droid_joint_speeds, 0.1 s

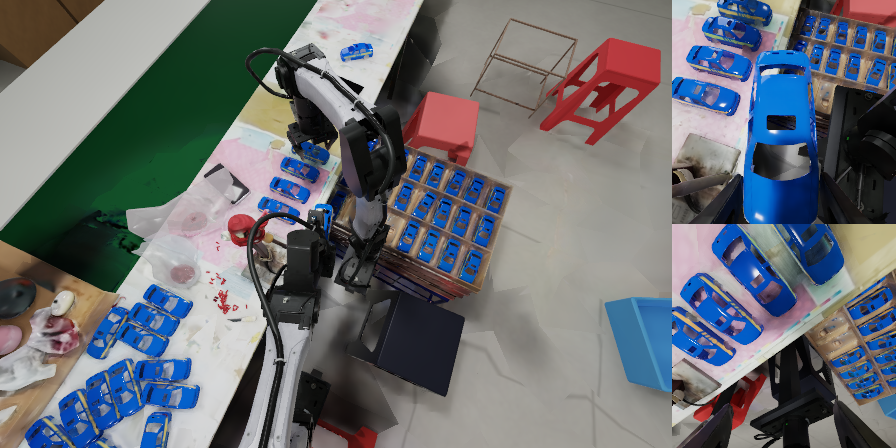R joints -36 96 88 -86 0 5, 229 -392 401, -5 6 -100, -65 -76 -1, 70. L joints -72 85 58 -20 3 2, 117 -159 385, 16 -66 -73, -97 -25 1, 53. Camera 0 0 1026, 14 -33 -93, -92 -39 0

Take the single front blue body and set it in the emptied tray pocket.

[-0.06, -0.11, -0.04, -0.04, 0.00, 0.26, 0.24, -0.02, 0.24, 0.14, 0.11, -0.01, 0.01, 0.65]
